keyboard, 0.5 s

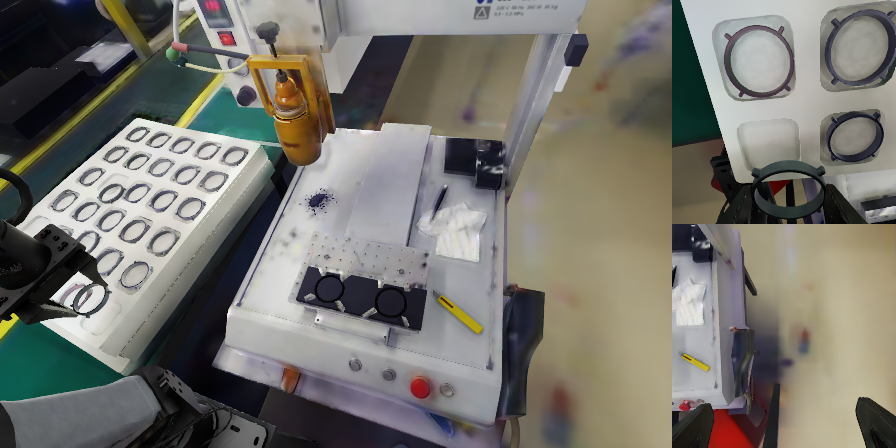R 332 202 113, 15 88 45, 95 0 -31, 92. L -398 359 179, -3 100 3, 52 -1 86, 46. Camera 522, -12 80 58, 99 15 0

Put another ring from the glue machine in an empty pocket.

L> a7 f13 s2 q3 x7
